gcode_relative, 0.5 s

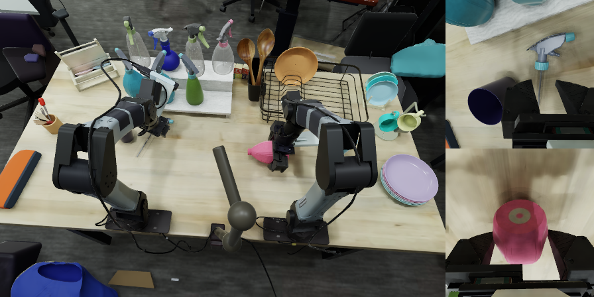R 265 -179 35, 1 19 -98, -100 -1 -1, 92. L 327 263 65, 39 20 -90, -28 -91 -32, 42. Camera -186 -20 849, 49 2 -87, 7 -100 1

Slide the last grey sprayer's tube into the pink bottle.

T1 G91 G1 X-16.8 Y-3.4 Z18.7 A-0.6 B3.4 C0.9 S93.0
